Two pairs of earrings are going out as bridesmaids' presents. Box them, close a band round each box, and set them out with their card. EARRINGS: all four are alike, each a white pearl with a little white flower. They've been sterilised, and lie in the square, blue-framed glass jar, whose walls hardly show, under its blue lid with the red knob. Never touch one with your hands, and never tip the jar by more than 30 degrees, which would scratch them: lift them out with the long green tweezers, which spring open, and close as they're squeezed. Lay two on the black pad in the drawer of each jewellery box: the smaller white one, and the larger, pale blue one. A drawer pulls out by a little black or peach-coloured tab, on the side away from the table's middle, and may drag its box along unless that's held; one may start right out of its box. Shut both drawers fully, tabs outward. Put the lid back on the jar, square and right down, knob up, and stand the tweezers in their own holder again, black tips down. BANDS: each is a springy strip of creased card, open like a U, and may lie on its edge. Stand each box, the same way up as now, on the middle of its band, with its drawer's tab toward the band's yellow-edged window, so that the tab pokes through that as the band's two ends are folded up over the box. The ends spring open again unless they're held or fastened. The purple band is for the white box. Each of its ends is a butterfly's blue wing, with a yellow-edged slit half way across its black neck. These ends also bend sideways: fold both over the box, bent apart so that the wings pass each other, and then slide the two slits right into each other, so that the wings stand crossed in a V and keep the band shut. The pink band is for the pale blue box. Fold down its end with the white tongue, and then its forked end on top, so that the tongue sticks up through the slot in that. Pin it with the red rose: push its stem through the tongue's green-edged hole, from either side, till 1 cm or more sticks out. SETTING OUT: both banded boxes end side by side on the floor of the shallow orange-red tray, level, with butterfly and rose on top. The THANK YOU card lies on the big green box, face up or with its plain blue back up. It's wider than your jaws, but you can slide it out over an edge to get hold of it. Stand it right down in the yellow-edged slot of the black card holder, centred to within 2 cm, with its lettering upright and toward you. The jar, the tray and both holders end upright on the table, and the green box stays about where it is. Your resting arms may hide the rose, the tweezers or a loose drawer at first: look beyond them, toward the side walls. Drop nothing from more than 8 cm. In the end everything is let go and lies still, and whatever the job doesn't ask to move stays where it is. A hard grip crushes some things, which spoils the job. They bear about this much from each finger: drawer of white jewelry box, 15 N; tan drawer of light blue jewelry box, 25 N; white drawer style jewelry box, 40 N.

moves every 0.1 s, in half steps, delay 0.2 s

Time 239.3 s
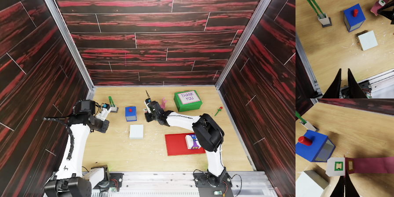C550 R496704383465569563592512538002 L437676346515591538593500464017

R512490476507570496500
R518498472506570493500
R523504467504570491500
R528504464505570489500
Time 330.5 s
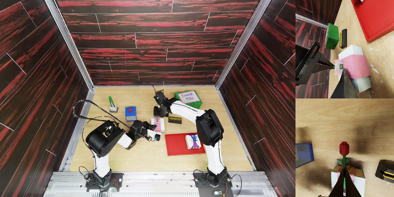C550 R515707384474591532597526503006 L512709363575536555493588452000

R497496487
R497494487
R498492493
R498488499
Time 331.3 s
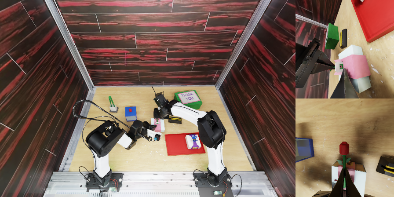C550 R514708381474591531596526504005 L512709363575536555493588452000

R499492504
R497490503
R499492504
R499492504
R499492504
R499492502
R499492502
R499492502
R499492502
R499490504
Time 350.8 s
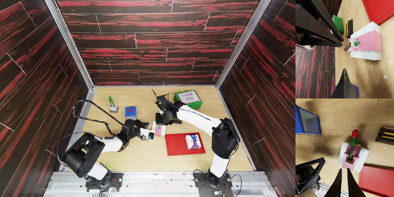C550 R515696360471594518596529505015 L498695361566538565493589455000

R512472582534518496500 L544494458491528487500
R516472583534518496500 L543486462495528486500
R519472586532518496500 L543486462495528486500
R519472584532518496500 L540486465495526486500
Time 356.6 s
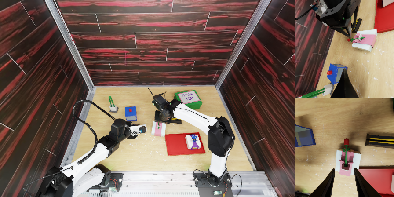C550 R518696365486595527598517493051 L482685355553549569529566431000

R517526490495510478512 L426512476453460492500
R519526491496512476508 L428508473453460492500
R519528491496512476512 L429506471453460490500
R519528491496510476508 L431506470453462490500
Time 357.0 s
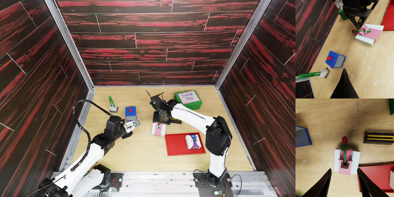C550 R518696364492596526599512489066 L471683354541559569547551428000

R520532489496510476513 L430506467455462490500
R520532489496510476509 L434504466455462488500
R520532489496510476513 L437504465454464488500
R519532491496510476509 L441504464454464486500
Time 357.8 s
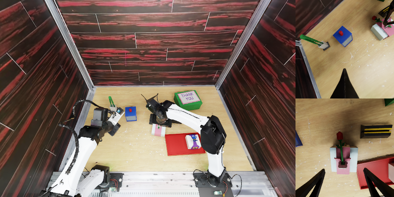C550 R518700361502597523598503481093 L449677352519579559580522445000

R520558495501504482500 L451502458453468482500
R519560497498504483500 L453502457455468482500
R519550497498502483500 L476506459465478485500
R519542499500502484500 L497510462474490487500
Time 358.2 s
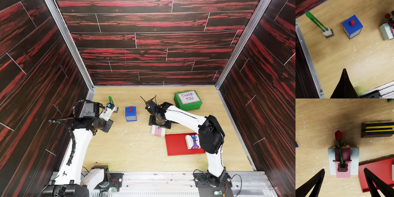C550 R518704361503597523598502480094 L438675351512587548591509460000

R510516501503500490500 L511512468482500489500
R504494501505498497500 L511510474486502490500
R504494501505498495500 L511508480490502491500
R504494499505500495500 L511506482492502492500
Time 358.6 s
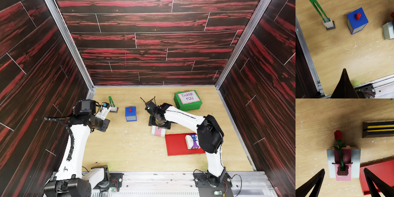C550 R517705361503597523598502480094 L436675348511590542593505465000

R506496500503500495500 L510506484492502492500
R506496500503500495500 L510506484492502492500
R506496500503500495500 L510506484492502492500
R506496500503500495500 L510506484494502492500
R506496500503500495500 L510506484494502492500
R506496500503500495500 L510506484494504492500
R508496500503500495500 L510506484494504492500
R508496502 L510506484494504492500
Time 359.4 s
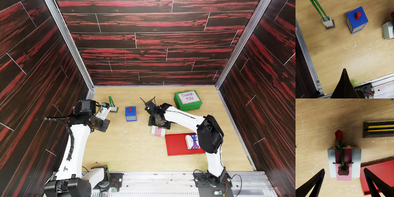C550 R517705361503597524598502480094 L436675348511590541594504465000

R506496502 L510506484494504492500
R506496502 L508506484494504492500
R504496501 L508506486494504492500
R504496501 L508506486493502494500
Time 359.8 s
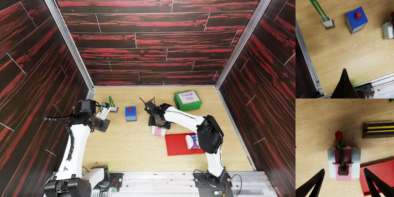C550 R517705362504597525598501480094 L437675348513590541594503465000

R504496501 L507506487493504494500
R504496501 L507506487495504497500
R504496501 L507506487495504497500
R502496501 L507506489495502497500
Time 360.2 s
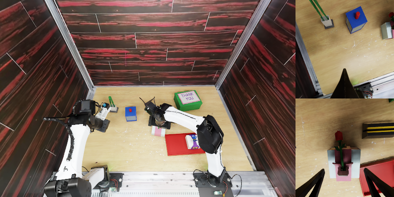C550 R517705362504597525598501480094 L437675347513590541594502465000

L507504489495502497500
L507504489495504497500
L507504489495504497500
L507504489495504497500
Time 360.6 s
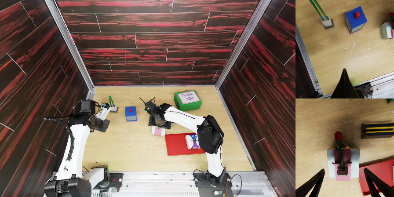C550 R518704362505597525598500480094 L437675347513590540594502465000

L507504489495504497500
L507504489495504497500
L504504491
L503502495
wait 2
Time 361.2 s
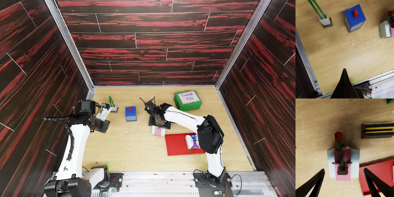C550 R518704362505597525598501480094 L438676346515591538593500464000

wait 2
R512508495500498515500
R523516490501498529500
R524524486503496538500
R511526497505496545500
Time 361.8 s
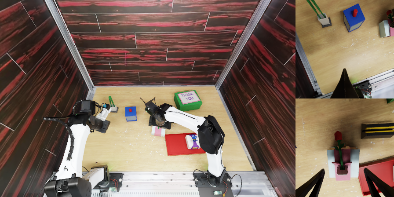C550 R521705359499597525598506480094 L438676346515591538593500464000

R492544506504496534500
R482564506499494520500
R476562506499496510500
R478558505499498504500
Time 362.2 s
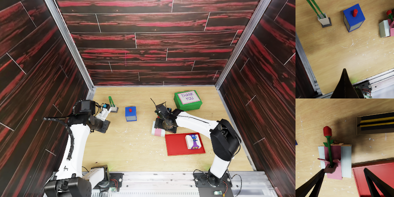C550 R523708358486595528596520480094 L438676346515591538593500464000

R482550499497500497500
R486540496493500494500
R486536496492500490500
R485530500493500488500
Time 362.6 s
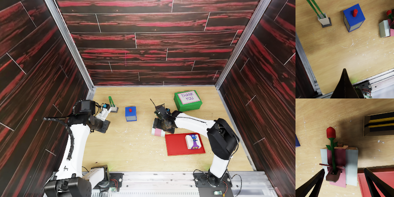C550 R520711359485595529596521481094 L438676346515591538593500464000

R491532502492500483500
R497538495489500479500
R504542493488500474500
R506544491489500472500
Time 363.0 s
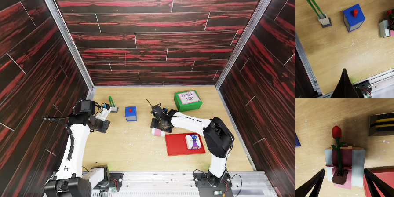C550 R517710360489595528597517481094 L438676346515591538593500464000

R509542490489502472500
R509542490491502473500
R509542490490502475500
R509542490490500475500
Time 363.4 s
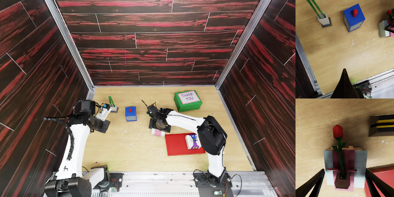C550 R516712360500596526598505480094 L438676346515591538593500464000

R508540492491500481500
R510538492491500485500
R501526498495500495500
R488514505499500502500
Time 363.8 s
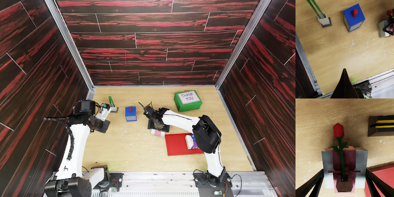C550 R516713360505597525598500481094 L438676346515591538593500464000

R488514505
R491518502
R494520500
R494520500
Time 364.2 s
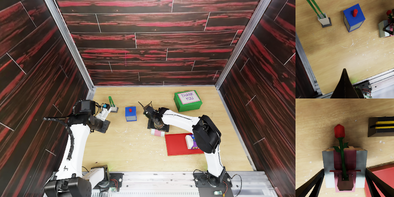C550 R516712361505596526598500481094 L438676346515591538593500464000

R494520500
R494520500
R494520500
R494520500
R494520500
R496520499
R497516497
R499510498
R501506496
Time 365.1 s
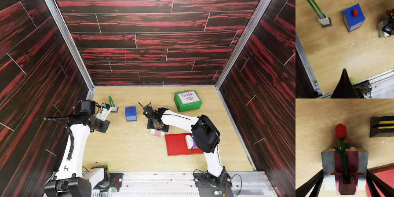C550 R515714361505596526598500480094 L438676346515591538593500464000

R501506496
R501506496
R501506496
R501506496
R501506496
R501506496
R501506496
R501506496
R501506496
R501504498
R502502499
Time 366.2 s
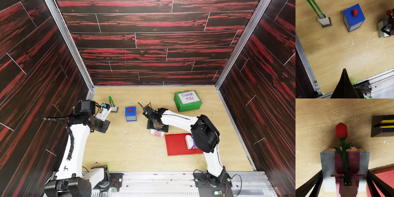C550 R515714361504597525598501481094 L438676346515591538593500464000

hold
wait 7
R502500499500500500495
R502500499500500500495
R502500499500500500494
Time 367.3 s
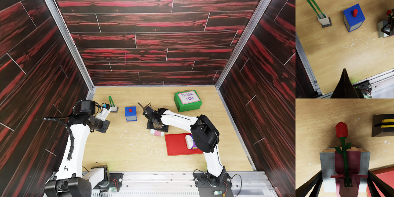C550 R515714361504597525598501481092 L438676346515591538593500464000

R502500499500500500494
R502500499500500500495
R502500499500500500507
hold
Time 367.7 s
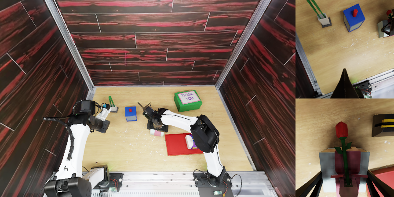C550 R515714361504597525598501481091 L438676346515591538593500464000

hold
hold
hold
R505474495
R510448492
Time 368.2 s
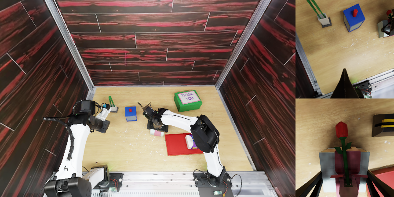C550 R515714361504597525598501481091 L438676346515591538593500464000

R524434479499496498500
R533420469500492500500
R541418463507488506500
R550428457511484507500
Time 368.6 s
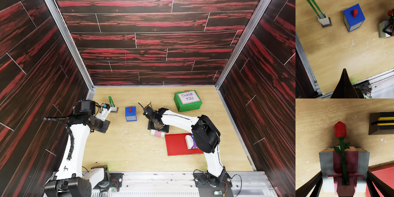C550 R518710358505597524598500482091 L438676346515591538593500464000

R558440451509482506500
R556446453509480506500
R559450447505478503500
R567452441502478501500
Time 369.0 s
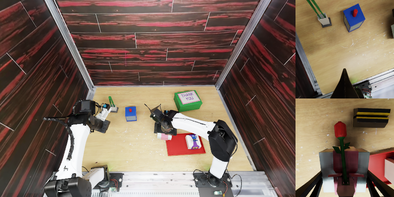C550 R528705348503597524599500489091 L438676346515591538593500464000

R567454441502478501500
R569458442502478501500
R552482460506482502500
R533504478507486504500
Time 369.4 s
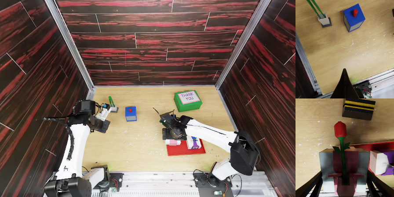C550 R540700336500597524600500501091 L438676346515591538593500464000

R514530495506492502500
R497542510505496503500
R487522519507498506500
R484504523509498506500
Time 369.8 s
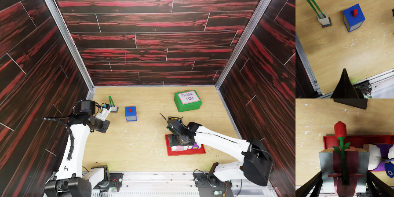C550 R545706331501597522600498505091 L438676346515591538593500464000

R484490523509498506500
R489488520507500506500
R492488516505500503500
R495490513
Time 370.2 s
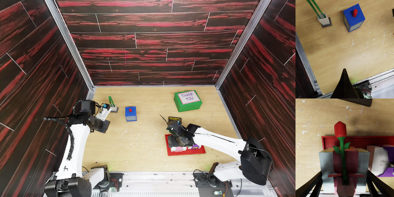C550 R544707332499597524600500505091 L438676346515591538593500464000

R495490513
R495490513
R496490514
R496490514
R495490513
R495490513
R496490514
R496490514
R495490513
R495490513
R495490513
R495490513
R496490514
R495490513
R495490511
R496490509
R496490509
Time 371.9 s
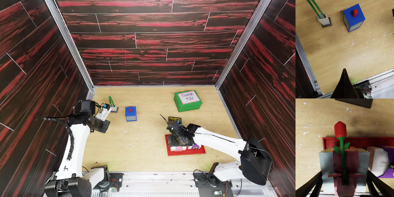C550 R544707333498597524600500505091 L438676346515591538593500464000

R496490509
R496490509
R496490509
R496490509
R494490509
R494490509
R496492507
R497496505
R499496504
R497496503
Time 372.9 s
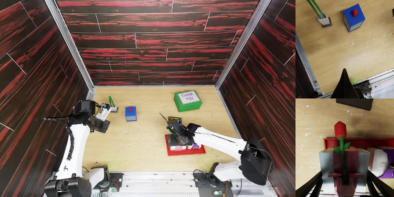C550 R544706334498597525600501505091 L438676346515591538593500464000

R497496503
R497496503
R499496504
R499496504
R499496504
R499496504
R499496504
R499498504
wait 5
R507516496499500498500
R513534491497500495500
R513542489
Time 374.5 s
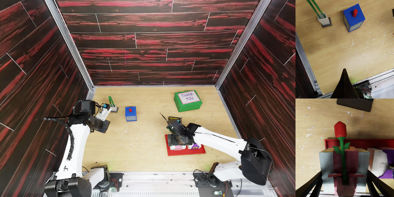C550 R543706334497597526600502505091 L438676346515591538593500464000

R516550486495500495500
R514544487495500497500
R510538492
R508534492
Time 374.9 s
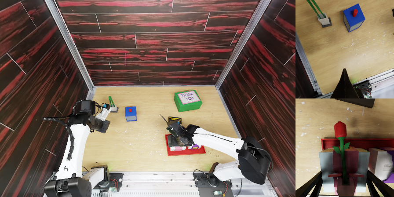C550 R544711334498597525600500505091 L438676346515591538593500464000

R509532490
R507528487
R509522488
R504512493497500497500
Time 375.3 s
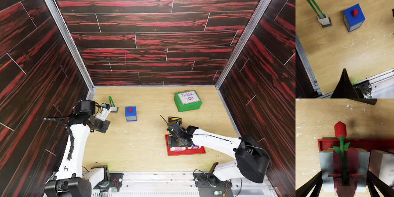C550 R544713334498597526600501505091 L438676346515591538593500464000

R499506496498500499500
R502506494
R502506494
R502506494
R502506494
R502506494
R502506494
R502506494
R502506494
R502506494
R501504496
R501504496
R501504496
R501504496
R502500499500500500514
R502496501
R500496500
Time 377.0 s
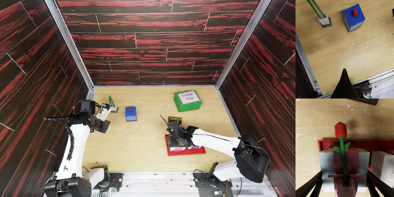C550 R544713334497596526600501505091 L438676346515591538593500464000

R501496498
R501496498
R502496499
R502496499
R501496498
R501496498
R501496498
R502496499
R502496499
R502496499
R502496499
R501496498
R506484493497500497500
R511470488495500495500
R509454490
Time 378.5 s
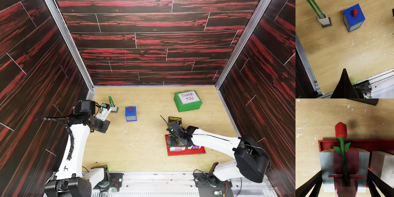C550 R544713334498597525600501505094 L438676346515591538593500464000

R506442493
R508416500
R511396505
R518406550506496502495
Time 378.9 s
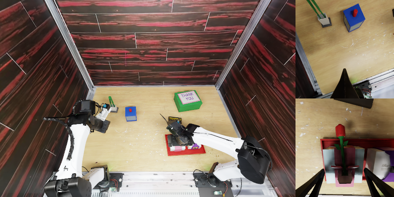C550 R544706334499597525600500505094 L438676346515591538593500464000

R532432591510494501495
R546464615511492499494
R543480621509484498495
R536484625511480499494
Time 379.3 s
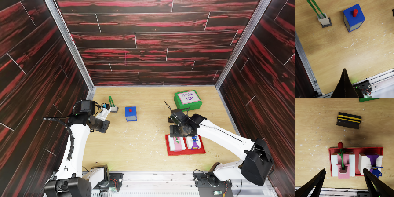C550 R548693347498595531600501502088 L438676346515591538593500464000

R530478632516478502494
R526474637517478505494
R526472639519478505494
R525472641519478505494
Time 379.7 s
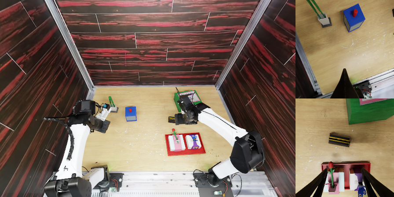C550 R556692367499594534600500505079 L438676346515591538593500464000

R526474639519478505494
R526474639519478505494
R528476640519480505494
R530480632513480505494
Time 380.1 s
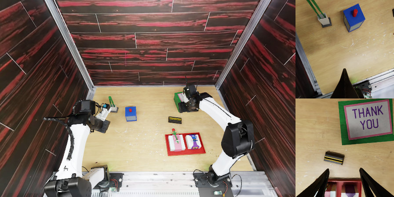C550 R564688391496591542599500511069 L438676346515591538593500464000

R532486622509482504494
R533488620509482504494
R532490616509482504494
R527494608509482504494
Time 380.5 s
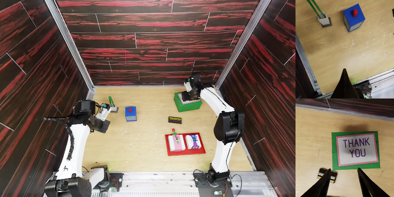C550 R571686414493587548599500516060 L438676346515591538593500464000

R526500600507484504494
R512508563509486504494
R502514533511488505495
R494514507507490504500
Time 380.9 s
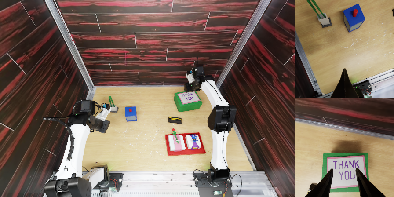C550 R575684430490584554598499519053 L438676346515591538593500464000

R492494508509492504500
R494464517515494506500
R492458521517494506500
R494460517515494506500
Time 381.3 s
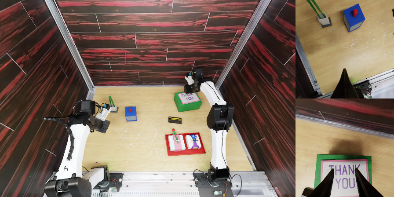C550 R575691429489585551598500521050 L438676346515591538593500464000

R494460515513494505500
R495462513514496504500
R496462514514496504500
R496464514512496503500
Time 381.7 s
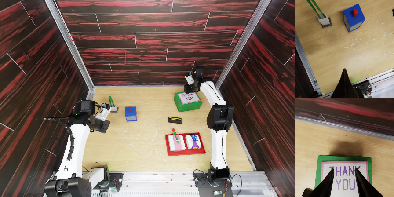C550 R575691429489585552598500522050 L438676346515591538593500464000

R497464512512496503500
R495464511512496503500
R496466509511496505500
R496466509511496505500
R496466509511496505500
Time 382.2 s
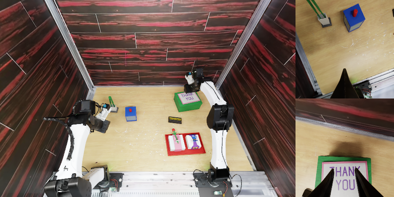C550 R575690430488584552598500522050 L438676346515591538593500464000

R496466509511496505500
R496466509511496505500
R497468510510496503500
R500470506508498502500
R501474504506498502500
R501476504
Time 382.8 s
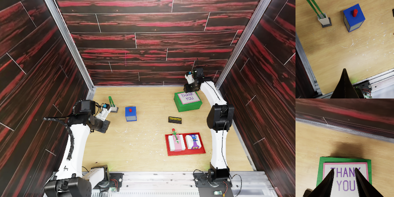C550 R574689430487583554597501523050 L438676346515591538593500464000

R501478504
R501480502
R501482502
R501482502
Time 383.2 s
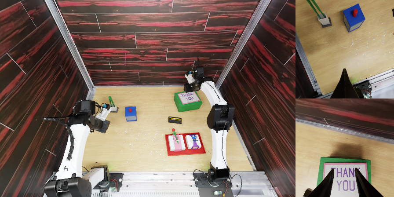C550 R574688431486583554597501524050 L438676346515591538593500464000

R501482502
R501482502
R501482502
R502484501
R502488501
R501492498
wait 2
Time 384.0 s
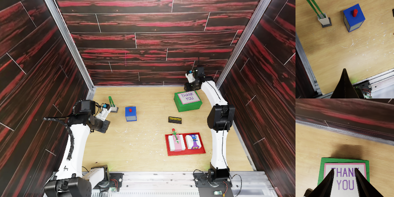C550 R575687431486582556597501524050 L438676346515591538593500464000

hold
R497516512
R495532528
R494546531
R494574530
